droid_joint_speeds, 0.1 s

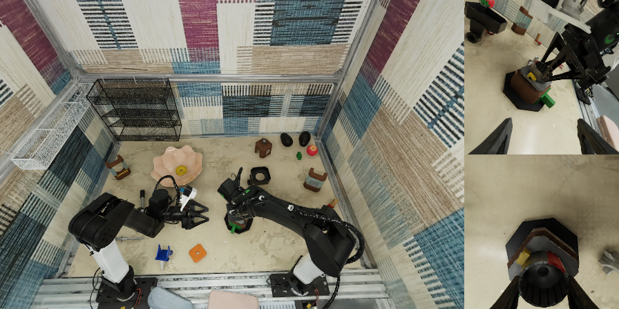R joints 46 87 59 -47 10 33, 240 -101 80, 29 6 -95, 20 -98 0, 48. L joints -25 103 25 59 64 -15, 237 34 86, 1 -99 -15, -83 -10 55, 67. Camera -132 -73 893, 64 -1 -77, -3 -100 -1

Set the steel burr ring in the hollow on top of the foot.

[-0.01, 0.01, 0.01, 0.00, 0.00, -0.01, 0.60, 0.00, 0.00, 0.00, 0.00, 0.00, 0.00, 0.28]
